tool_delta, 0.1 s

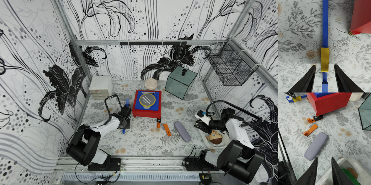R 384 768 351, -56 74 38, 56 0 83, 36. L -121 861 389, 0 95 31, 100 0 -3, 44. Camera 901, -1 77 63, 100 1 0

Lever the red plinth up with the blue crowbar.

R500500500500500500499 L498502523498501501498
